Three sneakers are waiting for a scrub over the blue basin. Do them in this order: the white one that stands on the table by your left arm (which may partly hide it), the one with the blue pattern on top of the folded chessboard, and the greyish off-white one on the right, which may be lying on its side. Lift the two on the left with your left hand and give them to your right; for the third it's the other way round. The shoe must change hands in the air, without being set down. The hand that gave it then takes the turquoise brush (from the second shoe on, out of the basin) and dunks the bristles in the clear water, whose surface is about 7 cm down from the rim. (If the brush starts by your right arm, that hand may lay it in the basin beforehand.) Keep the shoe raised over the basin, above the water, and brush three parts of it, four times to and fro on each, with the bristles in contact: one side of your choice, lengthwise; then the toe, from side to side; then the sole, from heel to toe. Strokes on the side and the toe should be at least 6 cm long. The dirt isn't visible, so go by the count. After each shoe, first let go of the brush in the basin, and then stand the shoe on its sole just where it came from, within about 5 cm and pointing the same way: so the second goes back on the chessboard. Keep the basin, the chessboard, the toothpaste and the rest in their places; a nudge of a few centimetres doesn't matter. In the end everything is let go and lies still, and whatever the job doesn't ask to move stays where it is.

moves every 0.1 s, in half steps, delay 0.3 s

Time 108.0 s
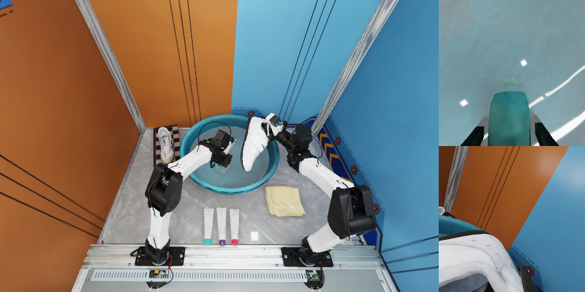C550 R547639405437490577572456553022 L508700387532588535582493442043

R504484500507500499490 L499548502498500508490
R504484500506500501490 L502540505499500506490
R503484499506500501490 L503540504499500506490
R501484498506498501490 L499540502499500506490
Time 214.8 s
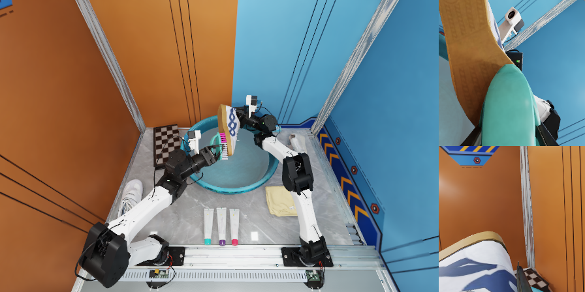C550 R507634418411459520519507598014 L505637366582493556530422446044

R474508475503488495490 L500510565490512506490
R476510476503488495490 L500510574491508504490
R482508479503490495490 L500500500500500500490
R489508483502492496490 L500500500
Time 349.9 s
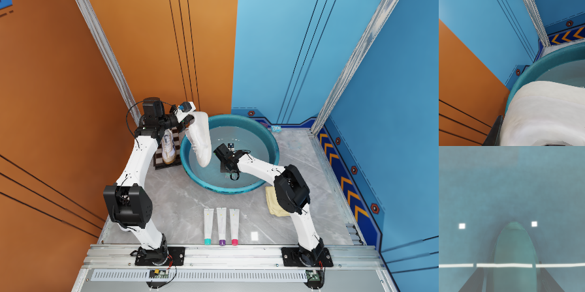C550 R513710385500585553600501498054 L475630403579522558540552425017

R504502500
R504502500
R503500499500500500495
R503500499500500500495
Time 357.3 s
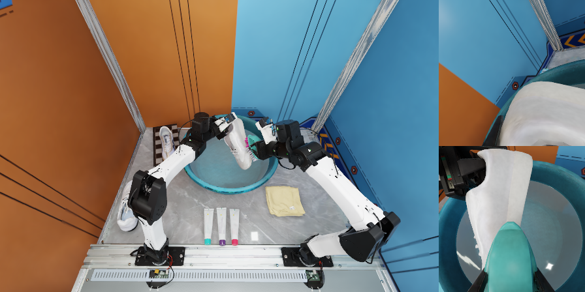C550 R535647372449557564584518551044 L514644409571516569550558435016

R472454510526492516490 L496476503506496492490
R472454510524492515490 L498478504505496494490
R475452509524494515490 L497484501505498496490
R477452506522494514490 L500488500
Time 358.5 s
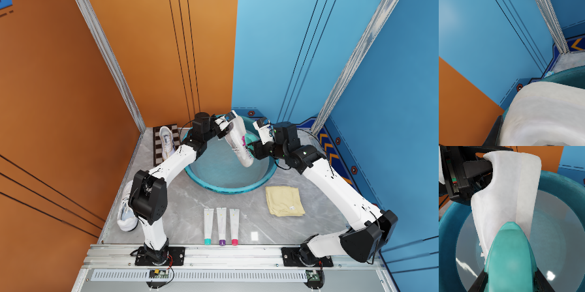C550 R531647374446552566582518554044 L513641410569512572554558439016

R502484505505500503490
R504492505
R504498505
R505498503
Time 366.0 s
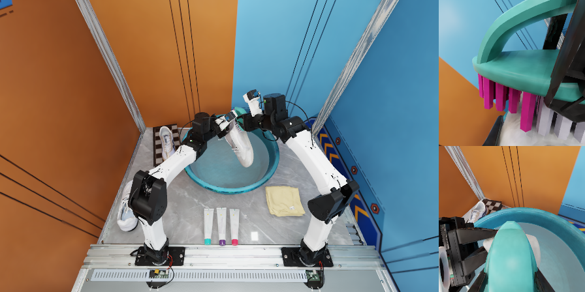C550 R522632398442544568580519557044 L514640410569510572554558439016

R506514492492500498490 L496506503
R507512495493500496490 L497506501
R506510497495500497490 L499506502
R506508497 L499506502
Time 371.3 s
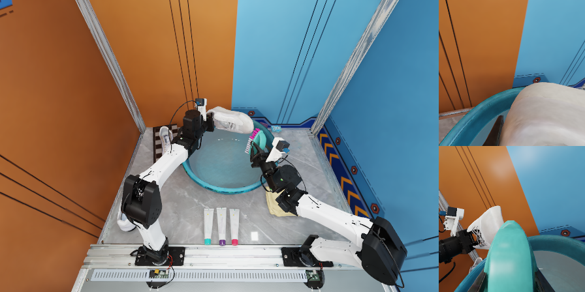C550 R535639371472479594585540535044 L489641418535518592593488467016

R489504517 L501516503
R478504534500500496490 L501516503
R472484542498498495490 L501514503
R475454543500498496490 L501510503
R477428535500496496490 L515506497499508502490
R479414532500494496490 L524506492499512506490
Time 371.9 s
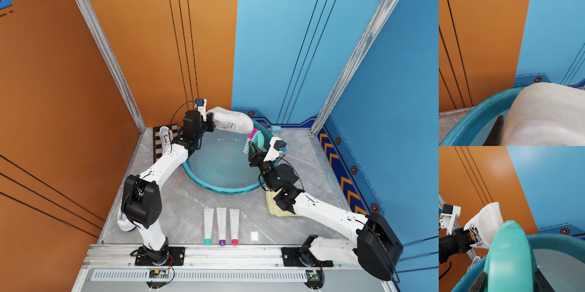C550 R533641375473481594586539532044 L487643419532519593595487470016

R484406523500492496490 L531514489497516510490
R487406516498492495490 L533514488497518510490
R493418510502494496490 L525514491496514507490
R494420508506496501490 L518514491495510506490
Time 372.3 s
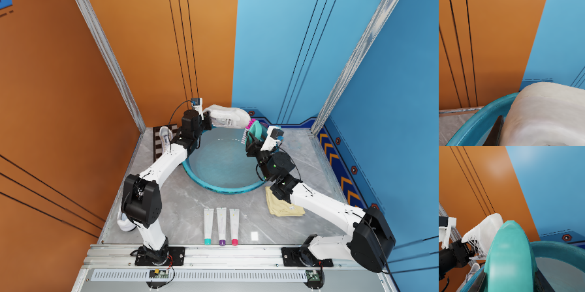C550 R532628380474480594586539532044 L485641419529517594595485473016

R500474496509498505490 L513512493495506504490
R505522482511498506490 L506508497
R507538477511498506490 L505504498
R508552472507498504490 L503496499
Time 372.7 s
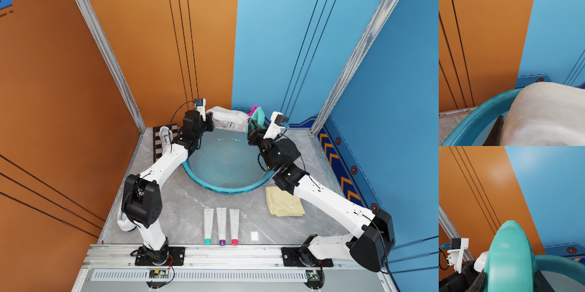C550 R532617381474478594586540533044 L488643418533519592594488469016

R507556474506500501490 L498480499503498490490
R503552477 L493466501506496488490
R500572478497498494490 L487464503507494486490
R498592478489496486490 L484462505508492484490
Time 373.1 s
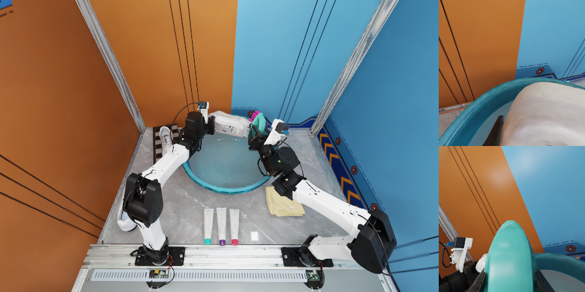C550 R534625379476473593584542534044 L490648417536526590593493465016

R494592481486496484490 L481462506507492486490
R482550504484494483490 L481464506508492488490
R472506528484494483490 L482468504508492493490
R469476538484494483490 L483470502507492495490
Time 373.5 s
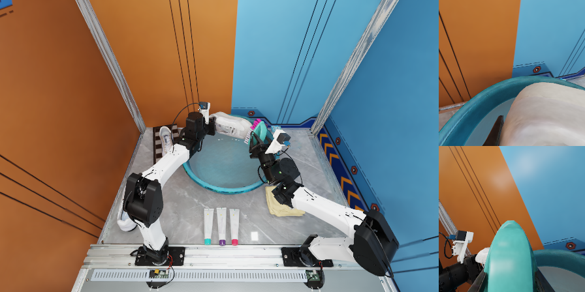C550 R535634375476473593584542534044 L491648417537525589593490464016

R466464539484492483490 L486478502506494501490
R475454527488492485490 L497490496503498506490
R481444519489492487490 L508502493501504512490
R488430514498496495490 L515512492497508514490
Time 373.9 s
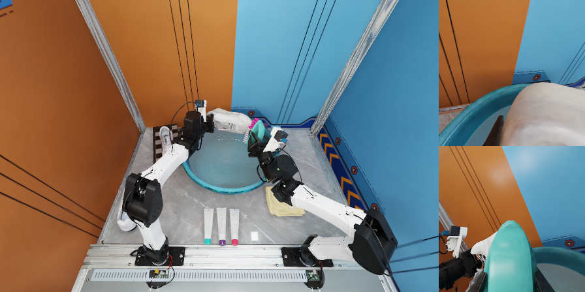C550 R532629379475476594585541533044 L488643419534519592594483469016

R494416511506496501490 L521522490496510516490
R500470496509498505490 L520526492495510513490
R507524481509498505490 L513524496494508511490
R507544477509498505490 L509524496494506508490
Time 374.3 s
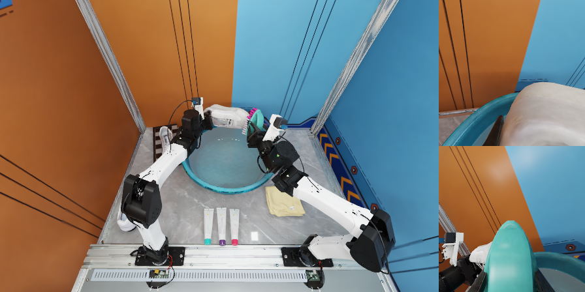C550 R531618381474478594586540533044 L487640419532516593594484470016

R509556473508498502490 L508518497495504502490
R508560475 L506504501497502492490
R504558479 L503498504499500488490
R501578480493498492490 L496494507500498487490
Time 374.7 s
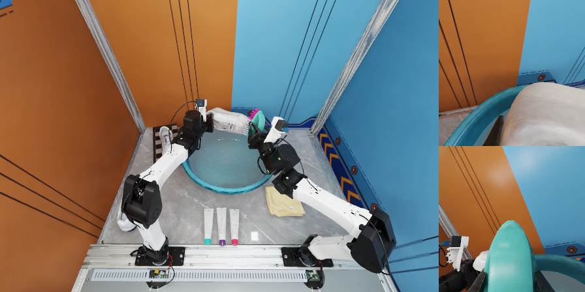C550 R533623379475474593585541534044 L488644418533522592594493467016

R496598482486498484490 L491492509500494487490
R495600484482498482490 L489492508502494488490
R482562509482496479490 L486492511503492490490
R470518532482496479490 L486492509504492493490
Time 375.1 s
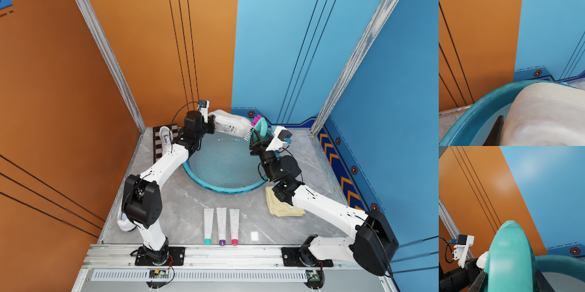C550 R535629375475469592583543536044 L490645417537523590593492464016

R467488542482496479490 L486492509505492496490
R465478542482494479490 L489498508502494501490
R473470531482494482490 L502508501500498509490
R479456523486492484490 L511516497497504514490
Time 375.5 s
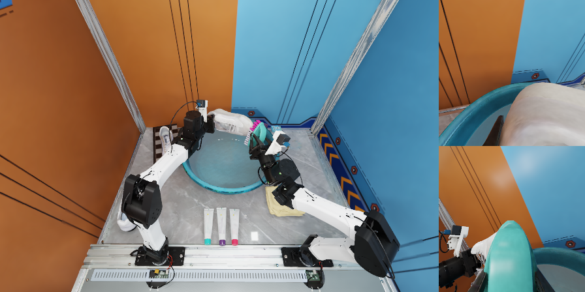C550 R533629377475473593584542534044 L489642418536519592593485467016

R482438518492492489490 L516520495496508516490
R485422517500492496490 L520522492495510518490
R492442503503494499490 L520522492496510516490
R496470491501494498490 L513520496495508513490
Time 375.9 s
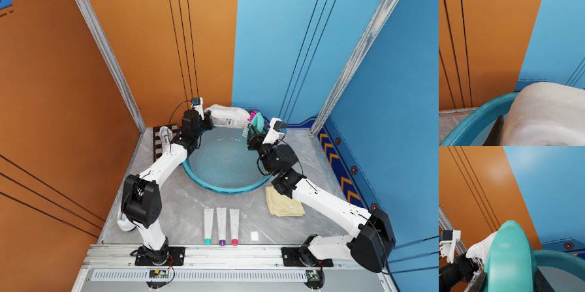C550 R532621381475480595587539531044 L486641419531516594594482472016

R498488486501494498490 L508516497495506509490
R502482479504494500490 L508512497497504505490
R507472474508494502490 L508508497
R508470471507494504490 L507504499
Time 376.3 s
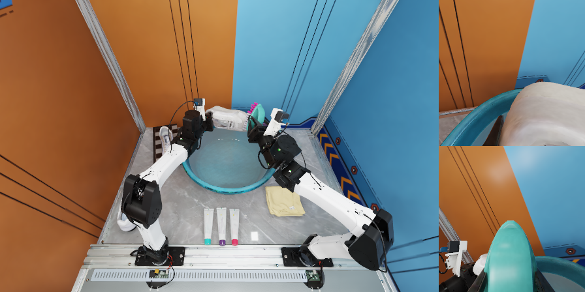C550 R532617382475481595587539531044 L487642418533519593594487469016

R510470472507496504490
R506476476508496502490 L495502504
R503484481506496501490 L487502507497494496490
R501490485504496500490 L479498510498490495490
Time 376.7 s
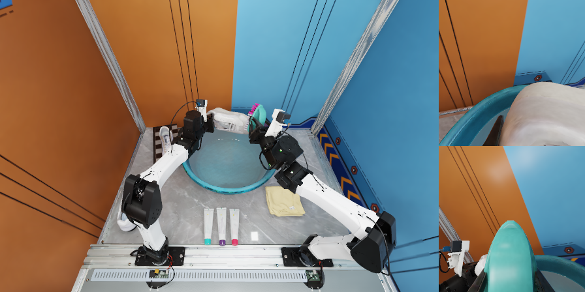C550 R533615380475480595587539531044 L490643417536520591593489465016

R500492487 L474494511501488494490
R499492488 L471490512501486494490
R499492488 L471488512501486494490
R499492488 L475488509503486495490
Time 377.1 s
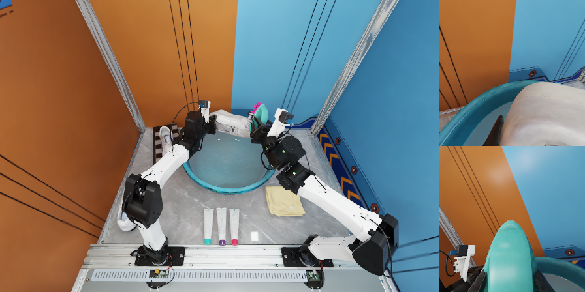C550 R534614380475478594586540532044 L492645416540522589592490461016

R498492490 L480488508503490495490
R497494492 L485488508502492496490
R497498496 L488488505504494497490
L491490504
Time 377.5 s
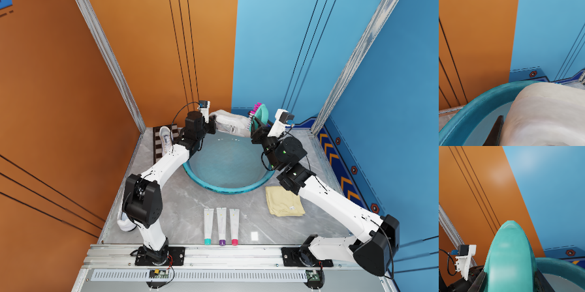C550 R534613379474477594586539533044 L492645417538522590593489464016

L494492503
L496494503
L500496500
hold
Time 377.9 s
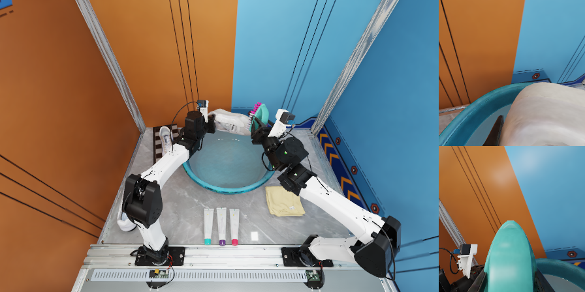C550 R534613378473477594586539534044 L490644417536521591593488466015

hold
hold
hold
hold
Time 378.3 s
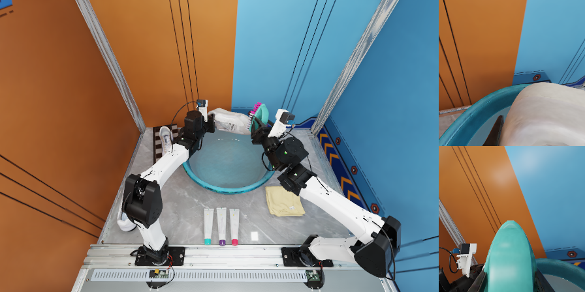C550 R534613378473477594586539534044 L490643418535520591593488467015

R495508513501502503490
R489516526503504504490
R493544517503504506490
R496574507503504504490
R503574499
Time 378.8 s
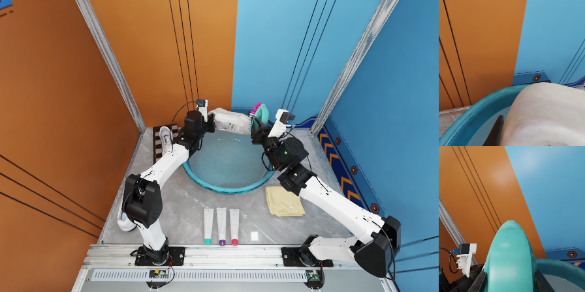C550 R533612378473475593585539535044 L490643418535520591593488467015

R507564490503504506490
R508562484503504506490 L506500497
R509558487 L506500497
R508562484498502499490 L506500497
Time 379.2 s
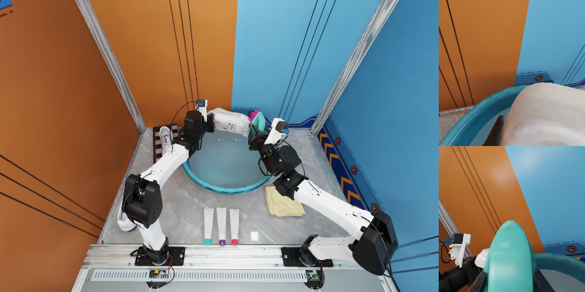C550 R533624378474475593585540535044 L489643418534520592594489468015

R507566483493502496490 L505500498
R507562483492500494490 L504500497
R494522511490500493490
R484486535490500493490
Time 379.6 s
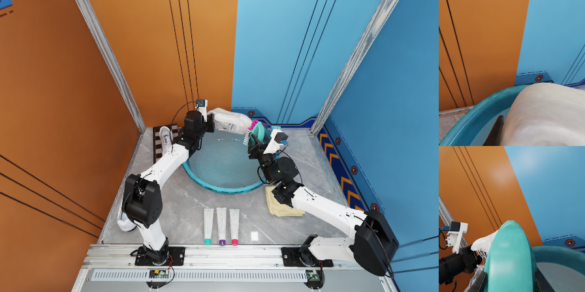C550 R534635375473476593585540535044 L489643418534520592594489468015

R479456545490500493490
R475442548490498493490 L504500497
R484432539492498494490 L509502496502504505490
R491428531491498495490 L514504494501506507490
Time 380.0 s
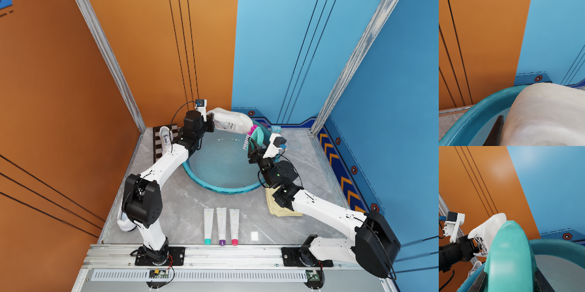C550 R532634376472478594586539534044 L487643419533520592594485470015

R496426525498500499490 L514504494501508507490
R501428523503502504490 L509504496499504506490
R506488510503504506490 L501504498
R510540498503504506490 L496504500
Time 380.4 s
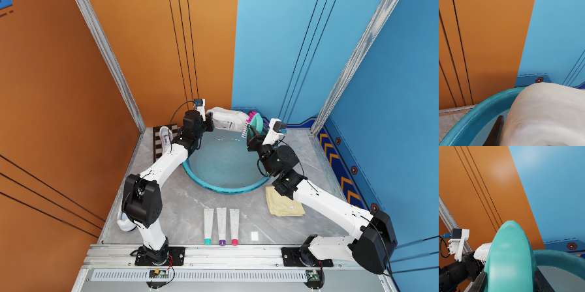C550 R531620379472478593586539535044 L489643418534519592594486468015

R511560492503504504490 L495504502
R512576490 L495500502
R513576489499506502490 L495492502500496491490
R508566488 L496490503502498492490
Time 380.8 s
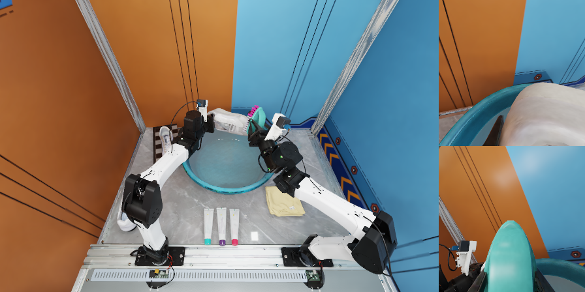C550 R532620378473474593585540536044 L489644418535522591594491466015

R505570487495502497490 L496490503502498492490
R506574485491502495490 L496490503502498492490
R505568487490500493490 L496490503503498495490
R494528511490500493490 L496490503
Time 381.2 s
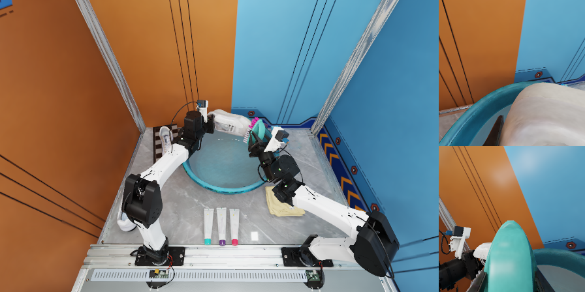C550 R533631376474474593585540535044 L489645418535522591594490466015

R482490536488500492490 L496490503
R478460547488500492490 L496492503
R474448550488498492490
R482440540490498493490 L509508496500504509490
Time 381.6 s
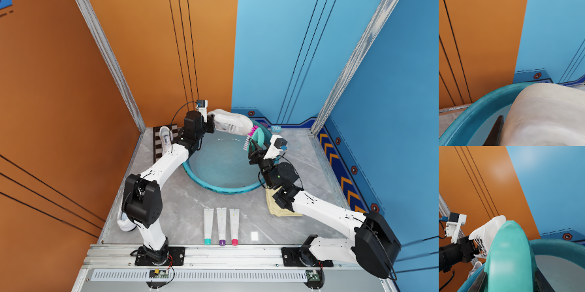C550 R533636374473477593585539535044 L489644418535521591593486467015

R489432530492498494490 L515514492496508512490
R492426528496498498490 L518514491496508512490
R494428529497500501490 L513514493495508509490
R499458520 L505510496495504504490
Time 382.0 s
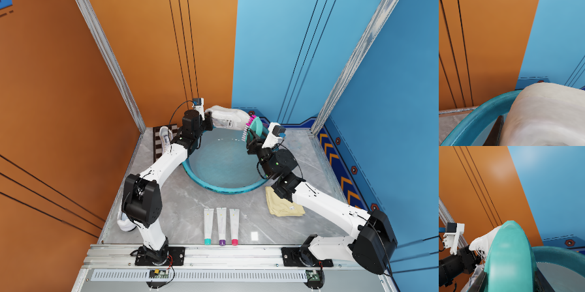C550 R531624379472479594586538534044 L487642419532518593594485470015

R502484510496500500490 L498508499
R506500501 L497504501
R509496496 L496500500
R514492491501502503490 L496496503
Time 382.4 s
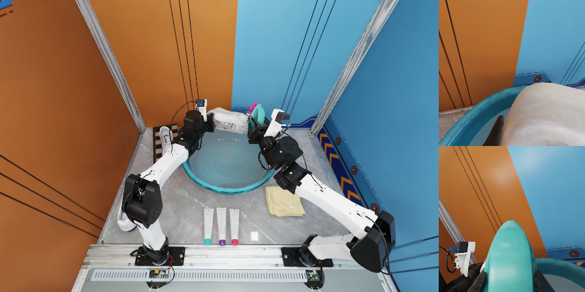C550 R531615380473478594586538534044 L489643418535520591594488467015

R515490488 L495494502
R516492486 L491494504502494496490
R515494492 L486492506502492496490
R513496497 L486494506502492496490
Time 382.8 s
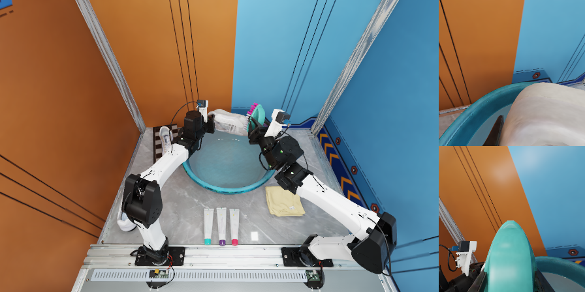C550 R532614379472478594586538534044 L491644417538522590593489464015

R508502502 L486494506502492496490
R507506504 L488494505502492496490
R507506504 L491494504502494496490
R507504504 L494494503
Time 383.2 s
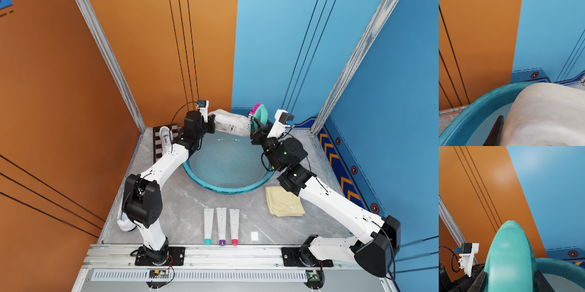C550 R533613378472477593585539535044 L491644417538522590593489464015

R507504504 L496494503
R505504503 L499494502
R504502502 L500494500
L500496500
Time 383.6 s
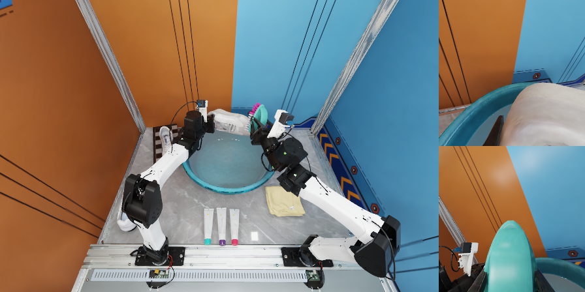C550 R533613378472477593586539535044 L490644418536521591593488466015

hold
hold
hold
hold
